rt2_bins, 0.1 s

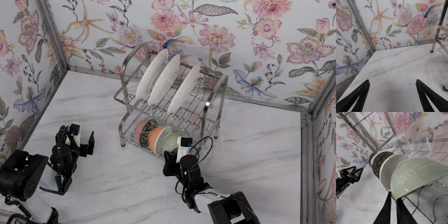R 341 -29 123, 69 64 -34, 46 -75 -48, 9. L 363 323 112, 98 13 -16, 10 -98 -18, 94. Camera -251 -175 1204, 58 14 -80, 24 -97 0

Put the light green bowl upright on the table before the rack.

0 128 128 129 128 129 128 255 128 128 128 128 128 128 0
